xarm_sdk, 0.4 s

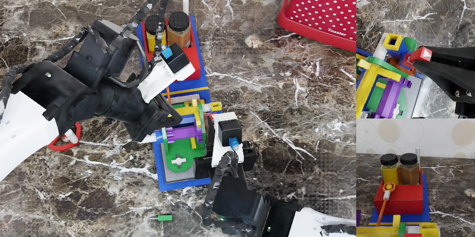R 253 -62 171, 97 16 -16, 16 -99 -3, 12. L 248 9 208, 2 -71 -71, -82 -42 40, 0. Camera 1 -2 853, 36 1 -93, 0 -100 -1
right.set_servo_cartesian([253.2, -62.1, 170.6, -168.2, -80.4, -2.4])
right.set_gripper_position(105)
left.set_servo_cartesian([248.2, 8.7, 207.8, 150.8, -36.0, -44.9])
left.set_gripper_position(0)

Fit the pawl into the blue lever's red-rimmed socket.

right.set_servo_cartesian([252.1, -61.1, 170.1, -169.0, -80.0, -1.2])
right.set_gripper_position(356)
left.set_servo_cartesian([269.8, 34.9, 200.7, 154.9, -34.0, -43.9])
left.set_gripper_position(287)
